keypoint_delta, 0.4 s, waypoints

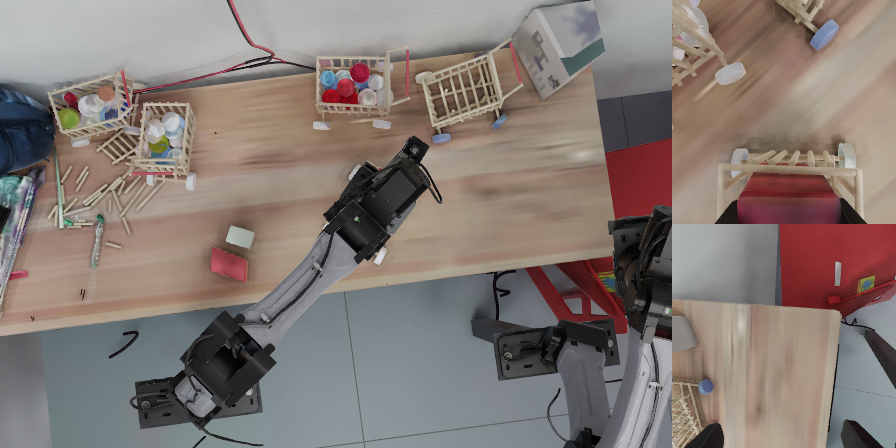R 448 1247 61, 19 92 35, 19 32 -93, 68. L 90 1357 161, 20 90 39, 82 7 -56, 50. Camera 1474, 1 100 7, 100 -1 0

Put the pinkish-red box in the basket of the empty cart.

R500500500497499504501502496 L500499500508501493490500505
